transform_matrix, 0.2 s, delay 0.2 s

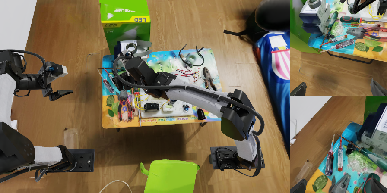R 348 134 135, 49 59 -64, 59 -76 -25, 89. L 306 352 174, 32 -68 -66, -94 -30 -14, 91. Camera -10 52 854, 34 -2 -94, -2 -100 1
right matrix: 0.636 0.593 0.494 0.348 0.253 -0.764 0.594 0.134 0.730 -0.253 -0.636 0.135; gripper: 0.089
left matrix: 0.104 -0.942 0.319 0.306 -0.669 -0.304 -0.678 0.352 0.736 -0.143 -0.662 0.174; gripper: 0.091

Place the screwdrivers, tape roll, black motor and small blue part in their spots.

right matrix: 0.625 0.593 0.508 0.343 0.229 -0.762 0.606 0.127 0.746 -0.262 -0.612 0.158; gripper: 0.092
left matrix: 0.104 -0.942 0.320 0.306 -0.669 -0.304 -0.678 0.352 0.736 -0.143 -0.662 0.174; gripper: 0.092
